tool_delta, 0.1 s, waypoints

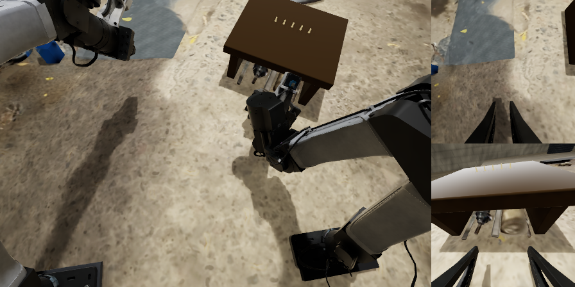R 198 494 356, 30 35 88, 93 11 -36, 81. L -190 427 437, 16 82 55, 96 0 -28, 23. Camera 745, 7 92 40, 100 -7 0

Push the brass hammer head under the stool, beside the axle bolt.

R491508484492485493501 L500500500501500500501
